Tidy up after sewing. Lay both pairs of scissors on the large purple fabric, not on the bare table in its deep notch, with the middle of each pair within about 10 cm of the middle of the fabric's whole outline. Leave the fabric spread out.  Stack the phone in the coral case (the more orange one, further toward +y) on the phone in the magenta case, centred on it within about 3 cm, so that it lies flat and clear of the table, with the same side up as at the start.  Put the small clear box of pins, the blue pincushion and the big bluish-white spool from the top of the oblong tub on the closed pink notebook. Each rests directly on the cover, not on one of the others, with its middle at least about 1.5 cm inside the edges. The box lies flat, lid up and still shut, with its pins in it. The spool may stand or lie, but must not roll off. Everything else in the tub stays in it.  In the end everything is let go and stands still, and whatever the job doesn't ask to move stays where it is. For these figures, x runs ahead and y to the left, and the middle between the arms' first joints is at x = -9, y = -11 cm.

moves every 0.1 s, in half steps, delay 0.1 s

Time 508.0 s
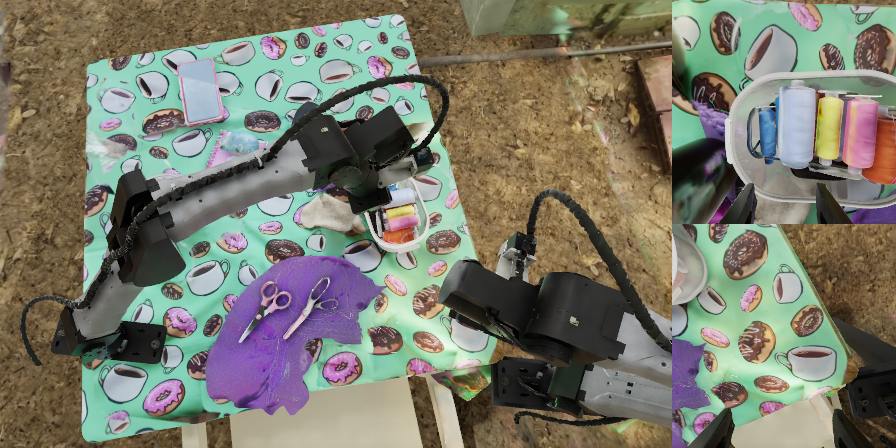C571 R555669277498597523592510463067 L519678330534593516527506404041

L518484494501504494500
L514486499501502494500
L510488501
hold
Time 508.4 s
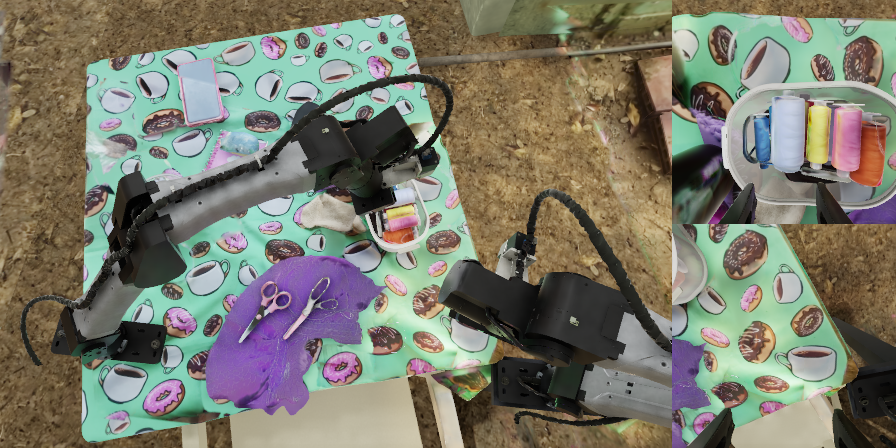C571 R555669277498597523592510463067 L521676328537592515526506403041

hold
hold
L511514509506496501500
L519524514512494503500
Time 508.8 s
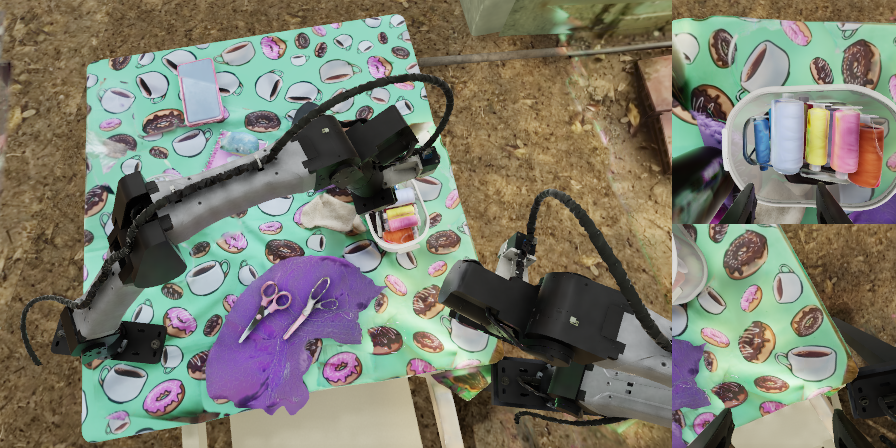C571 R555669277498597523592510463067 L521676329538591515525506403041

L520526516512494503500
L517528514510494503500
L516520517508494501500
L514516519508494499500
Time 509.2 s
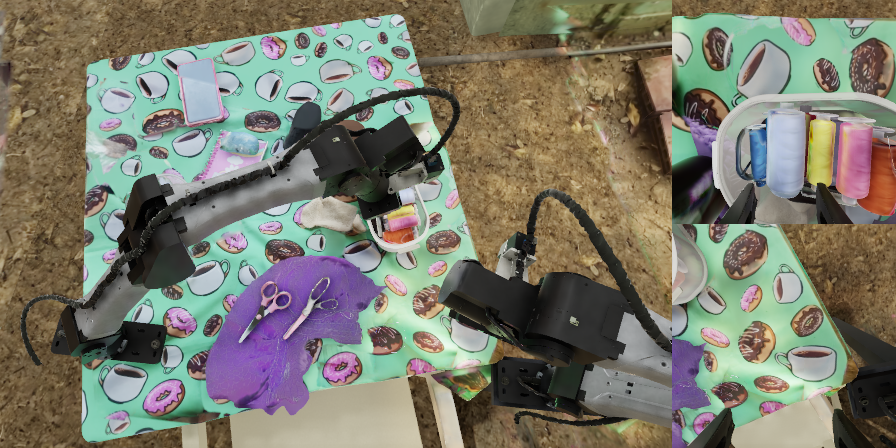C571 R555669277498597523592510463067 L524681329536592518526509404041

L514512517506496499500
L511514513506498499500
L509514513
L509516513
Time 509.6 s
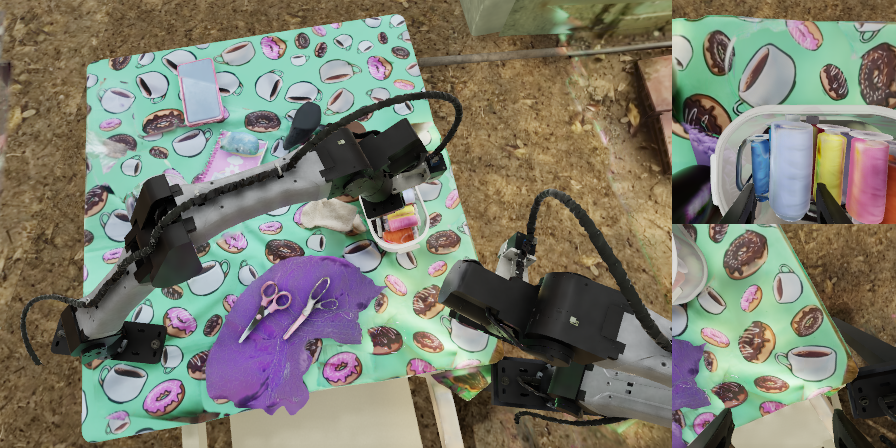C571 R555669277498597523592510463067 L525683330536591519527510404041

L507518511
L505520512
L503512510
L503506510
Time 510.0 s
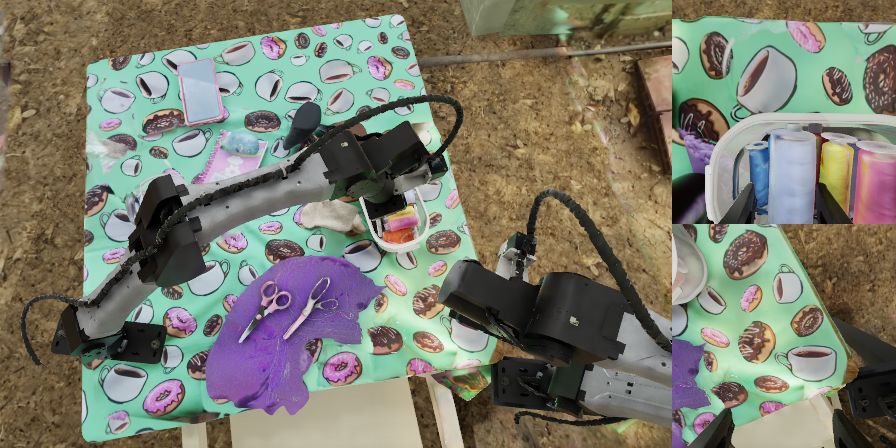C571 R555669277498597523592510463067 L526685331537591520527510404041

L501502508
L501502508
L501502508
L501502508
L501502508
L501500506
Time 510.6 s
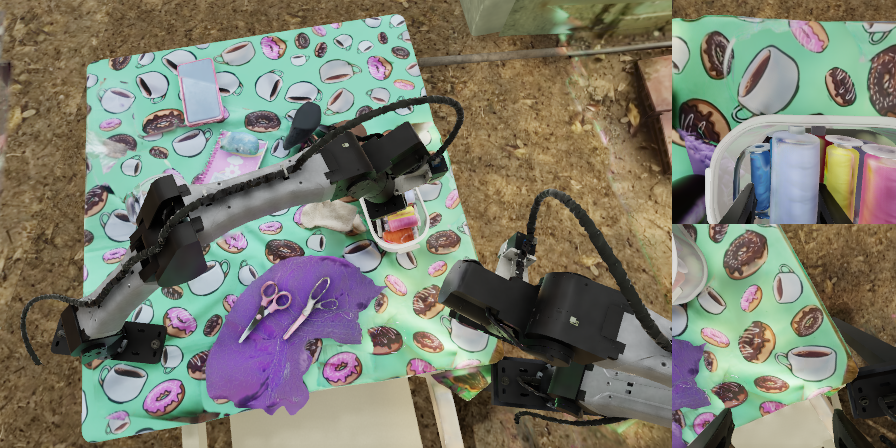C571 R555669277498597523592510463067 L526686332536591521528511404041

hold
hold
hold
hold
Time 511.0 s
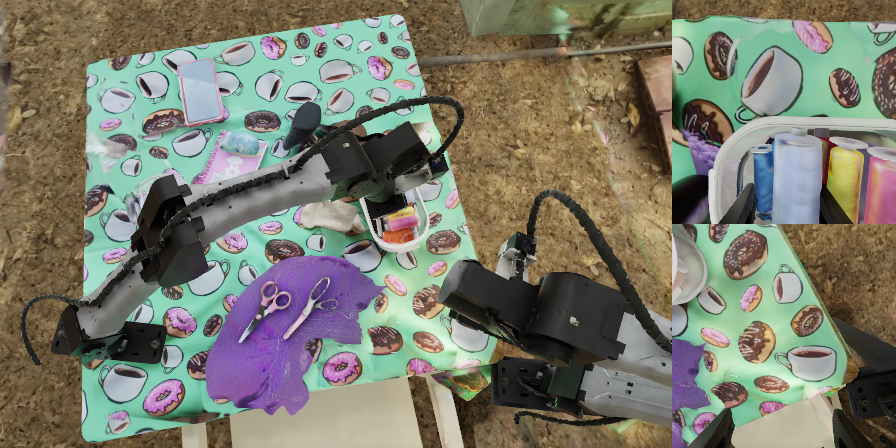C571 R555669277498597523592510463067 L526686332536591522528512405041

hold
hold
L501500494500500500494
L503500488500500500494
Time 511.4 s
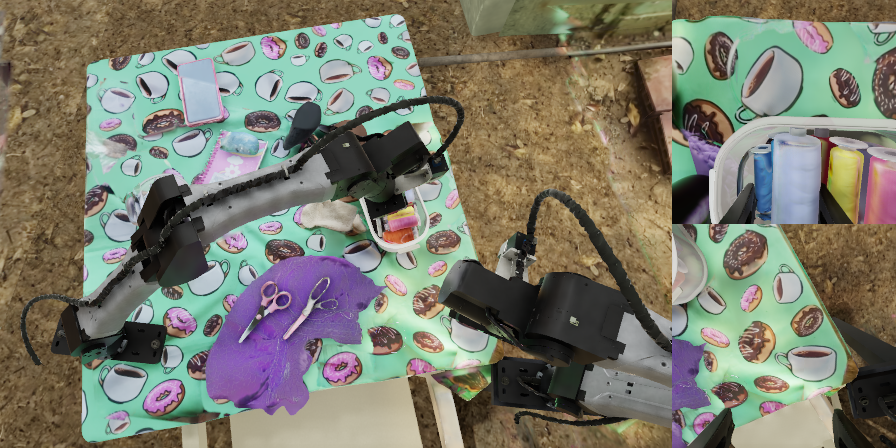C571 R555669277498597523592510463067 L527686332536591522528512405038

L503500488500500500487
L503500488498500500487
L499500492498498502487
L497500494498498502487
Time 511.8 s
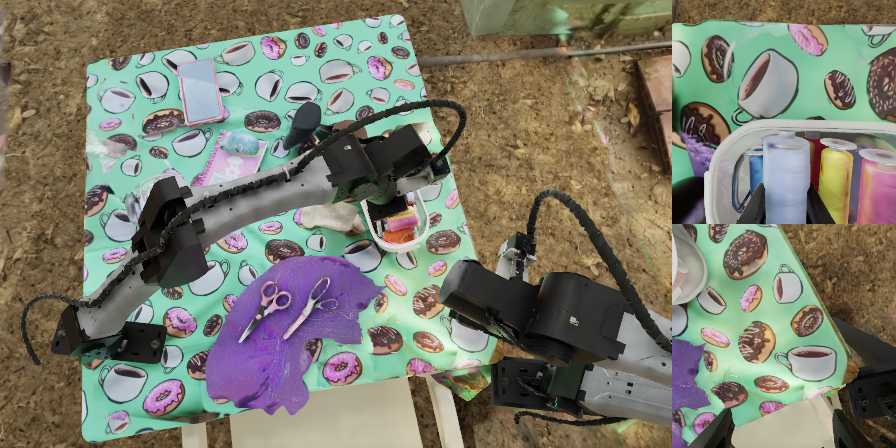C571 R555669277498597523592510463067 L527685331536591522527512405026

L497502494498498502487
L497502494498498500494
L497502494498498500494
L487472489498500502494
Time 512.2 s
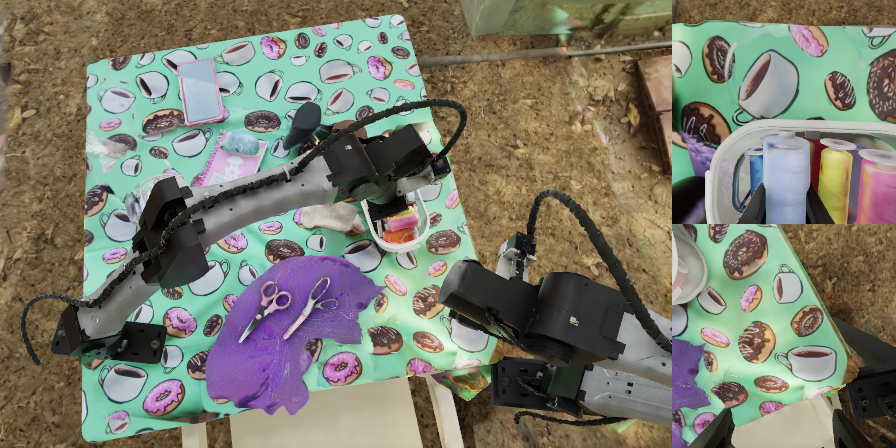C571 R555669277498597523592510463067 L527685331536591522528512405026

L479442486498500502504
L460418482498502500500
L448394479500504498500
L436396480500506496500
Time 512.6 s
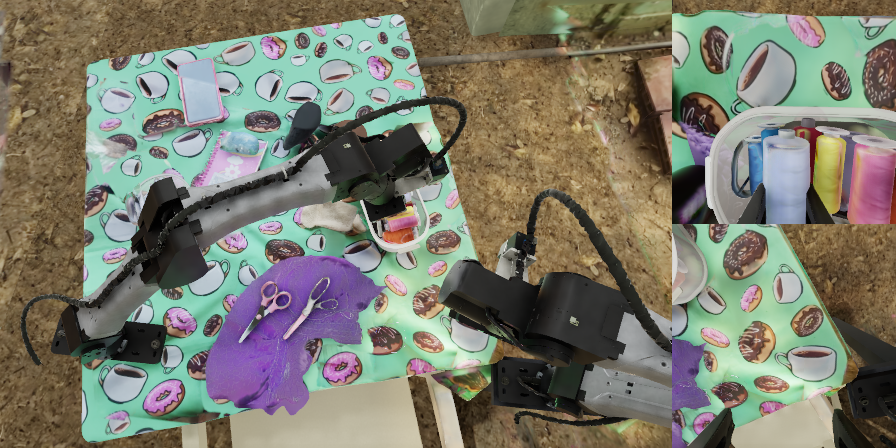C571 R555669277498597523592510463067 L524682329533592521528511405026

L432406483501508494500
L430440483500512496500
L429466491498514498500
L428480499498516496500
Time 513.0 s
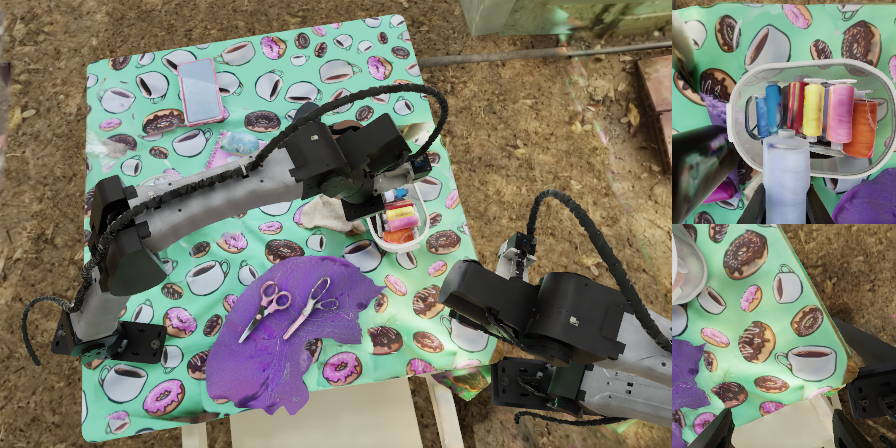C571 R555669277498597523592510463067 L513673325533593519524511404026

L428480501499518492500
L424476507501520490500
L425472513501524486500
L439472516503522486500
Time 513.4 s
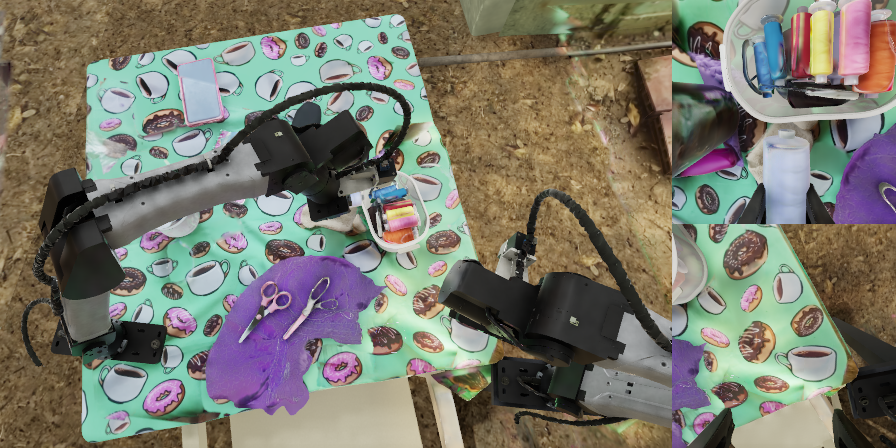C571 R555669277498597523592510463067 L499675326532594514519508402026

L440480522501524488500
L440486526499526488500
L431492531499528490500
L450488521499522490500
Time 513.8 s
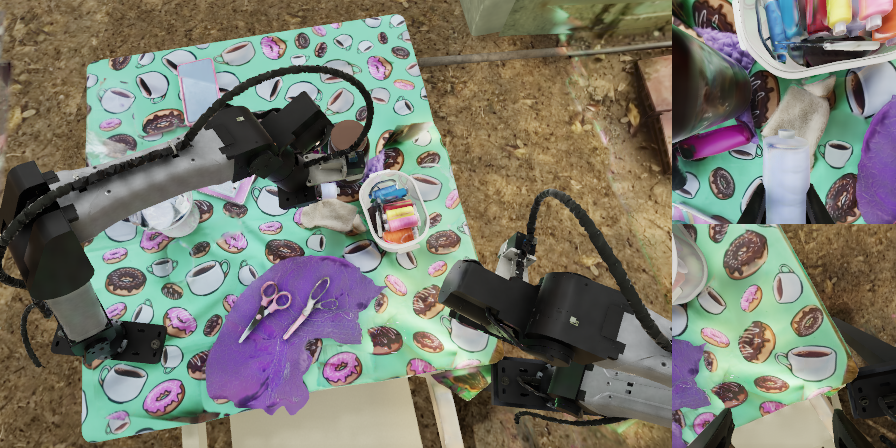C571 R555669277498597523592510463067 L488677331533594509512505401026

L454486521501524490500
L454488525499528488500
L441494532497530490500
L450490525499522490500
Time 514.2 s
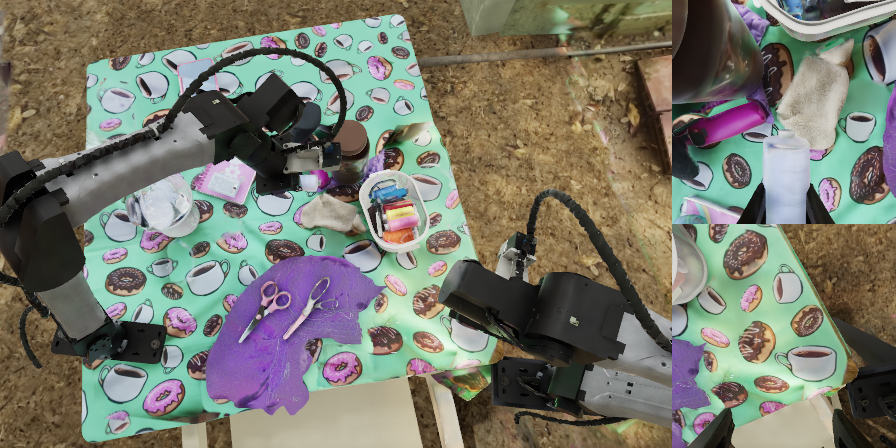C571 R555669277498597523592510463067 L480678338536593505504504400026

L448498519497524492500
L445508511493526495500
L433514517491528495500
L445514511492522497500
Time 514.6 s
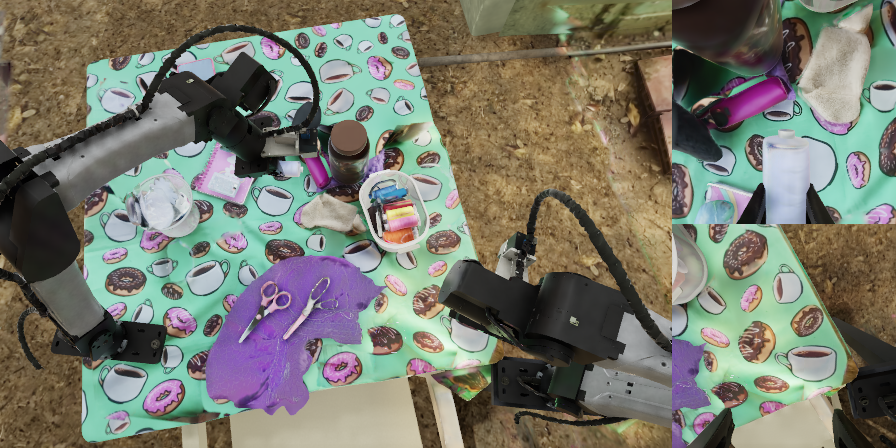C571 R555669277498597523592510463067 L472678343538593504497505400026

L445522509490522497500
L444528507489526495500
L435530512487528495500
L447520509489520495500
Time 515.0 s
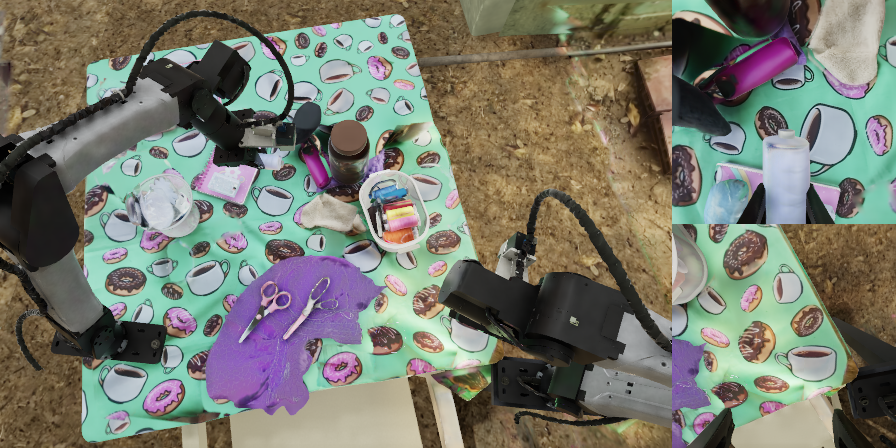C571 R555669277498597523592510463067 L461683349538593499489503401026

L446518507491522495500
L450512507491524493500
L449514509491524491500
L458510504491518491500
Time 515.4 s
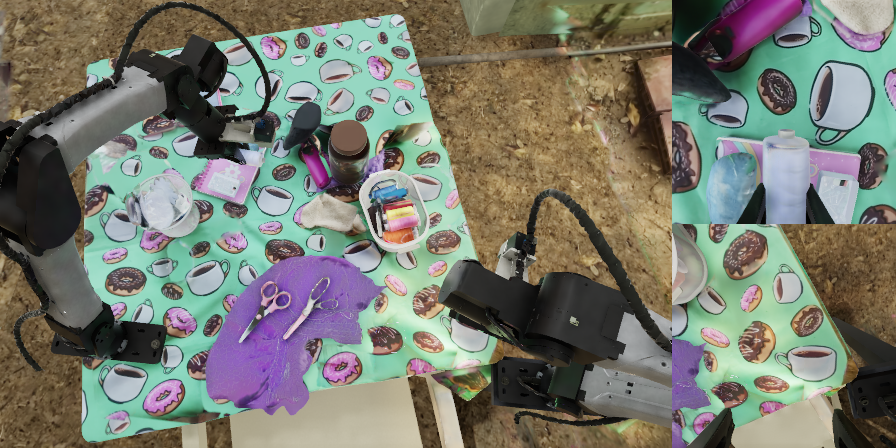C571 R555669277498597523592510463067 L452687354537593494482501402026

L467514495491516493500
L479512490491516491500
L483516492491514491500
L485512491491510491500
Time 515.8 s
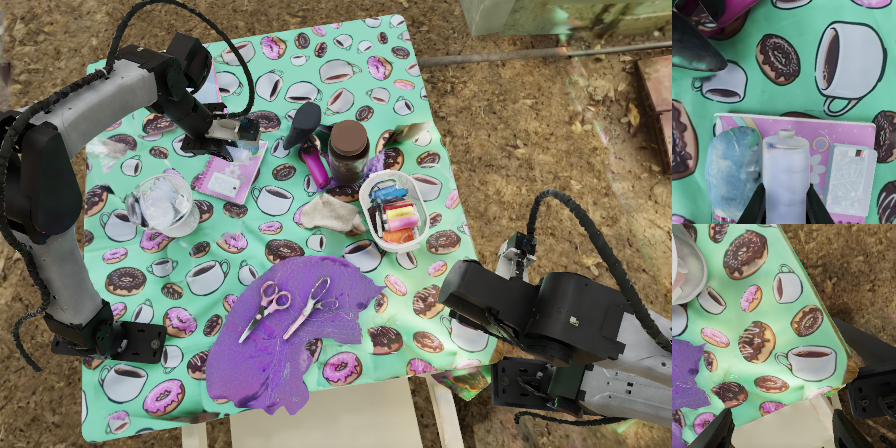C571 R555669277498597523592510463067 L447690355537593491477500403026

L489510491493506493500
L497508488493506493500
L503512486493506493500
L503516486493504493500
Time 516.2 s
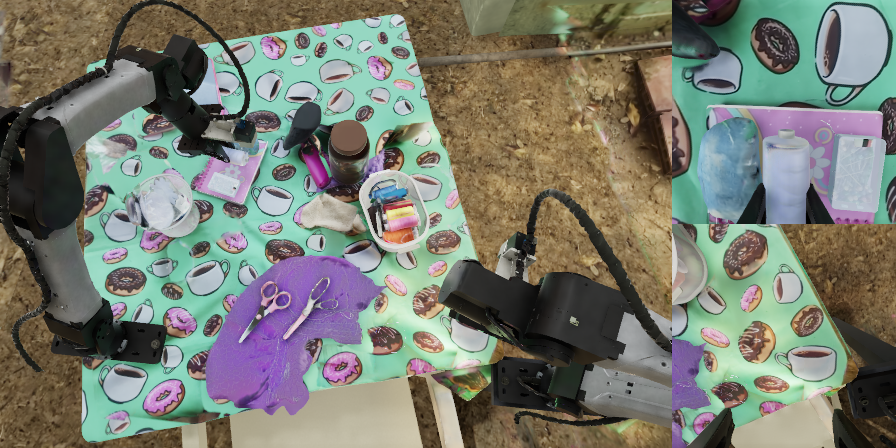C571 R555669277498597523592510463067 L445692356537593490475499403026

L501520486493504493500
L500522484491502493500
L500518484491502493500
L500512482491502493500
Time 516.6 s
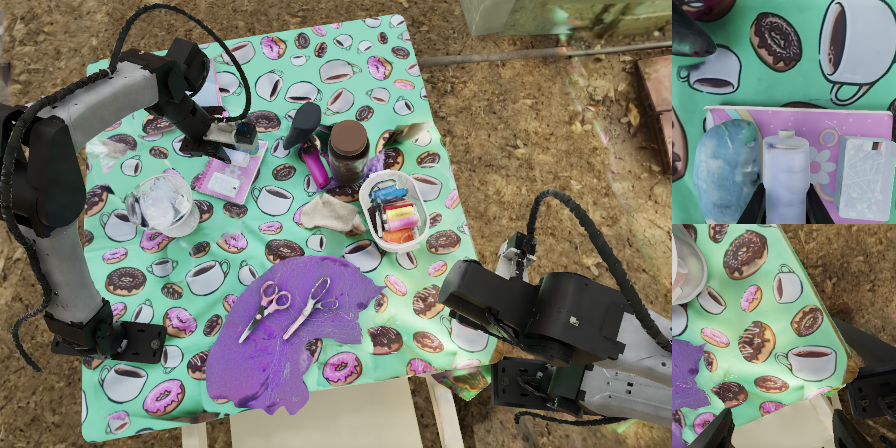C571 R555669277498597523592510463067 L445695356537593490475500403026

L500506482491502493500
L500504482491502493500
L500504482491502493500
L500504482491502493500
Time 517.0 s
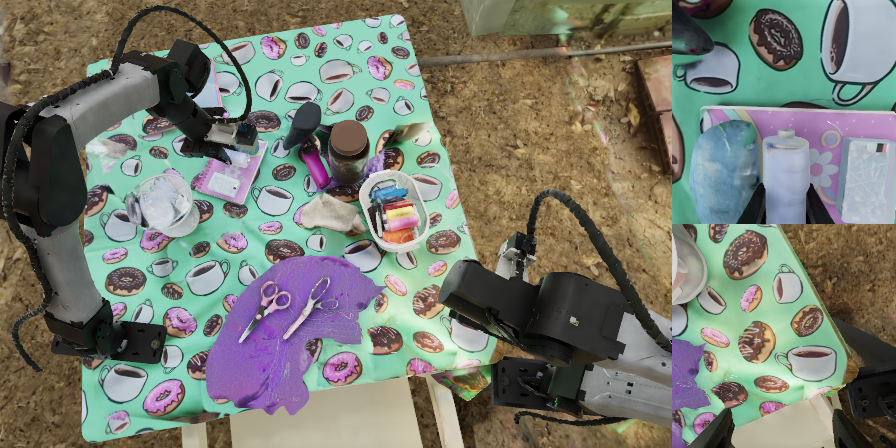C571 R555669277498597523592510463067 L445695356537592490475500403026

L498502484493502495500
L499502488494502497500
L499500492
L499498494
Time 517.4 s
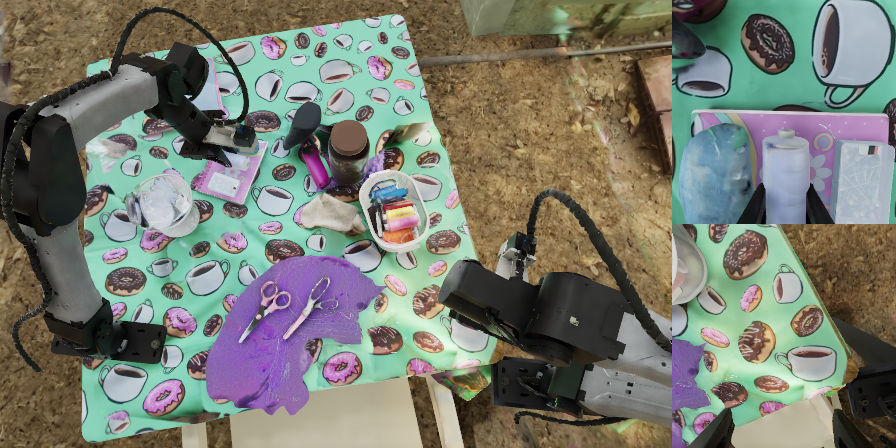C571 R555669277498597523592510463067 L445695355540591487474498404026

L498498496
hold
hold
hold
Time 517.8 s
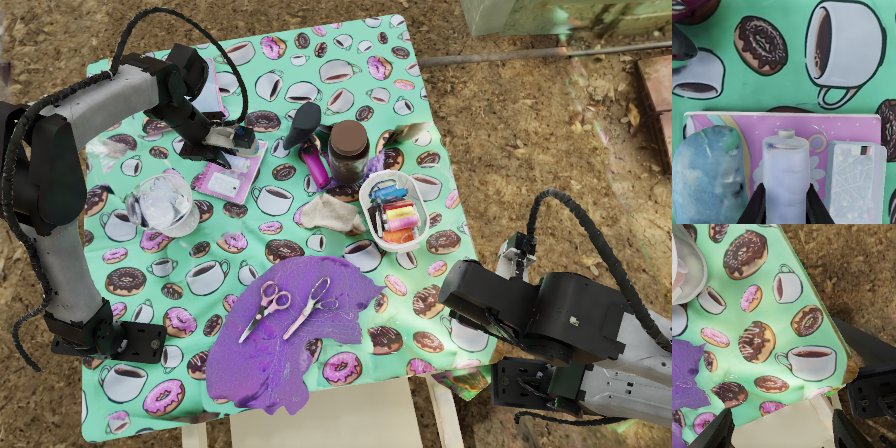C571 R555669277498597523592510463067 L445695354539591486473496404026

hold
L500498504
L500498504
L500498504
L500498504
L500498504
L500498504502500500514
L500500502502500500512
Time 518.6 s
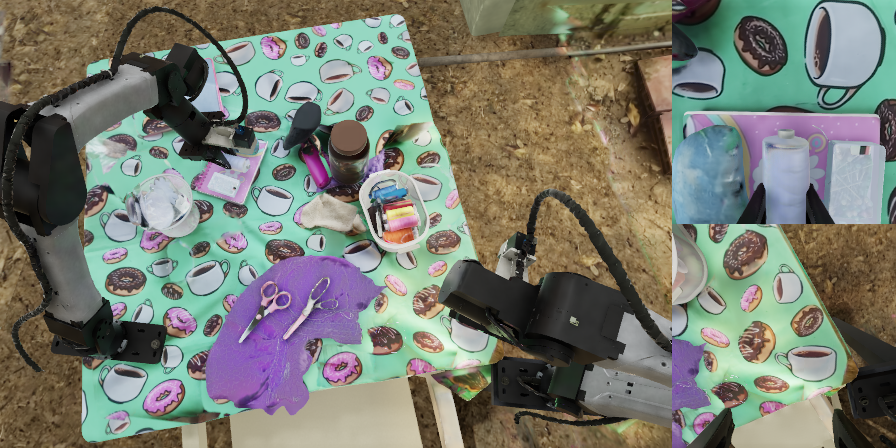C571 R555669277498597523592510463067 L445695354540591486473497404029

L500500502502500500507
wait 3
L500476502
L500450504
L500418502
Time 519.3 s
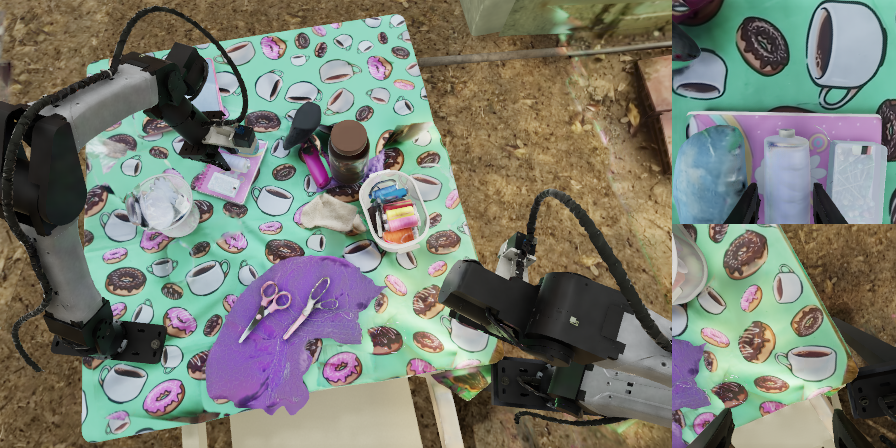C571 R555669277498597523592510463067 L445694355540591486473497404037

L498396498
L487398471
L477402450
L474426444
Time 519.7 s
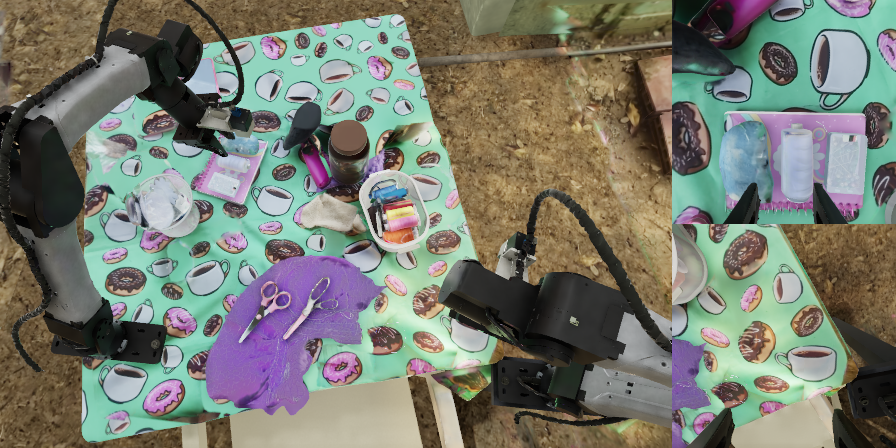C571 R555669277498597523592510463067 L446683356540591488473499404037

L477452452
L482478460494500503500
L484490463494500503500
L485488469
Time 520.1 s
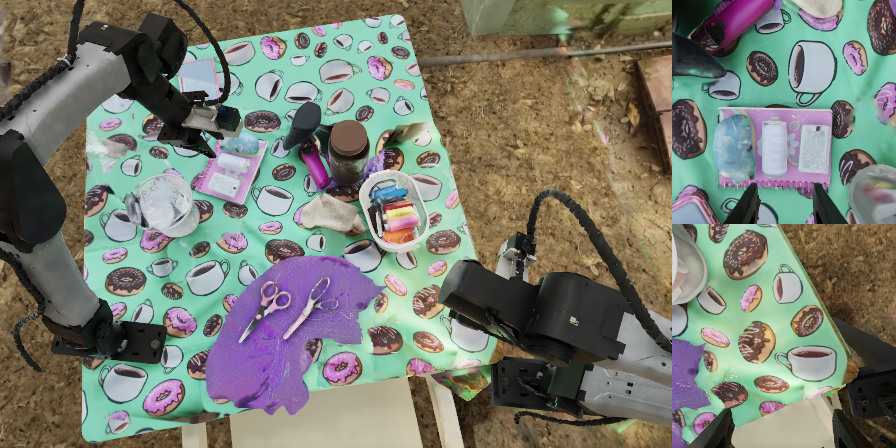C571 R555669277498597523592510463067 L443677351540591487474498404037

L485480471
L488478477
L492482481
L494486484
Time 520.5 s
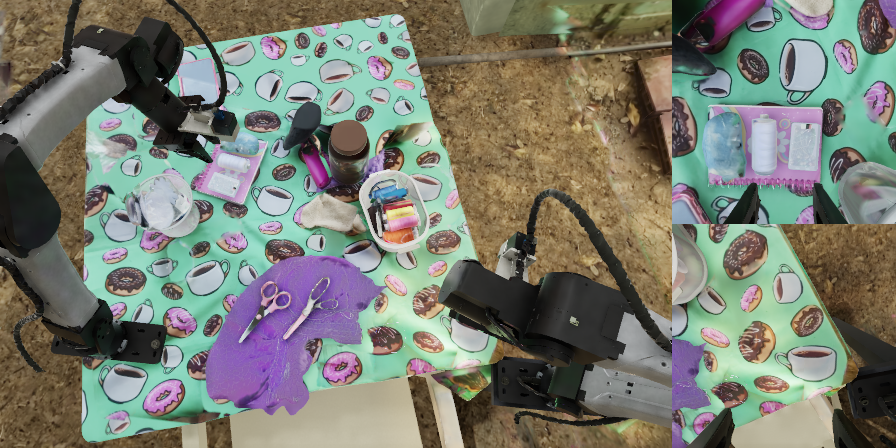C571 R555669277498597523592510463067 L442675349540591487474498403037

L495488486
L495488486
L495488486
L495490488
L495492490
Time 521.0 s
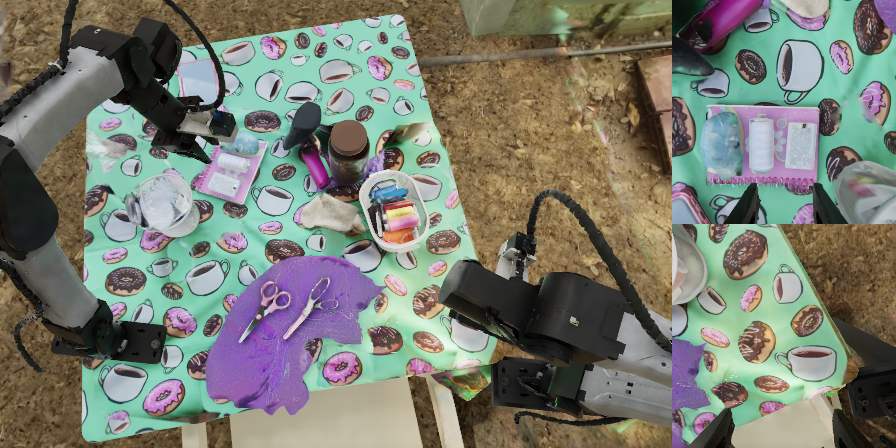C571 R555669277498597523592510463067 L442674348540591487474498403037

L498498496
hold
hold
hold
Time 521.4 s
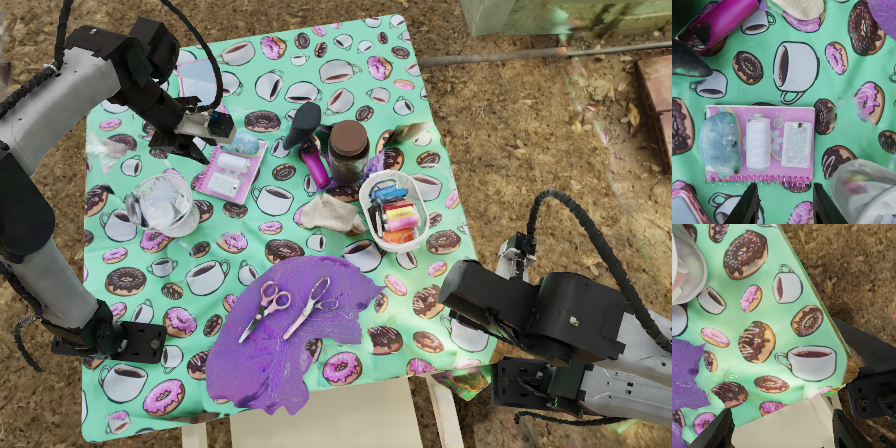C571 R555669277498597523592510463067 L441674347540591487474498404037

hold
hold
hold
hold
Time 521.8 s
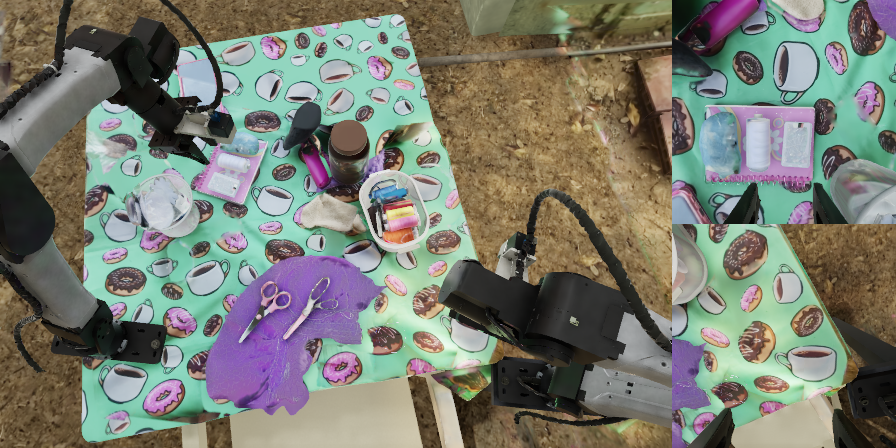C571 R555669277498597523592510463067 L441674347540591487474498404037

hold
hold
hold
hold
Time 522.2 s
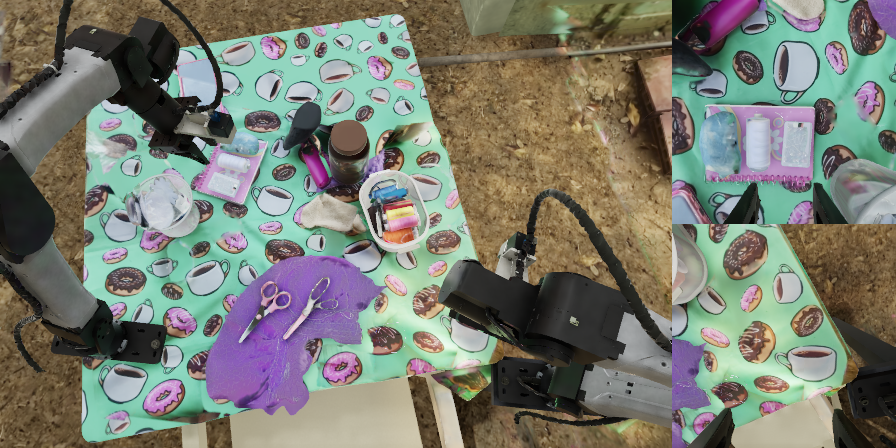C571 R555669277498597523592510463067 L441674347540591487474498404037

hold
hold
hold
hold
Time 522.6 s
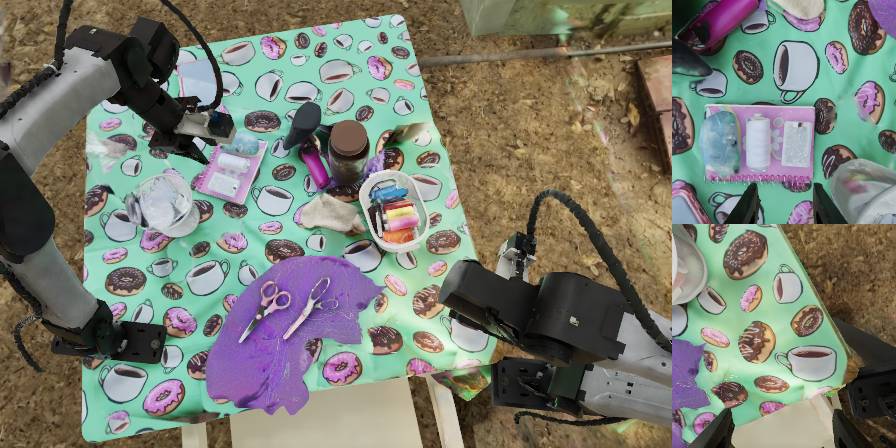C571 R555669277498597523592510463067 L441674347540591487474498404037

done
